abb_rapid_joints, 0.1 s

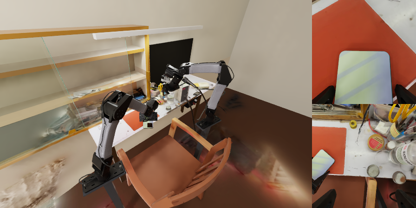R joints 43 85 78 -57 15 27, 284 -193 191, 48 10 -87, 21 -98 1, 91. L joints -64 118 73 -12 -23 -32, 269 -2 17, 57 -27 -78, -44 -90 -1, 90. Camera -402 326 689, 70 -42 -58, -51 -86 0
T_ROB_R: MoveAbsJ [42.8,84.6,77.7,-56.9,15.4,26.8], vmax, fine, tool0;
T_ROB_R: g_MoveTo 91.1;
T_ROB_L: MoveAbsJ [-64.5,118.4,72.8,-12.5,-23.1,-32.1], vmax, fine, tool0;
T_ROB_L: g_MoveTo 89.9;

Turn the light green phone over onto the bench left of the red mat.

T_ROB_R: g_MoveTo 91.6;
T_ROB_L: MoveAbsJ [-64.4,118.3,72.5,-12.1,-22.9,-31.6], vmax, fine, tool0;
T_ROB_L: g_MoveTo 65.5;
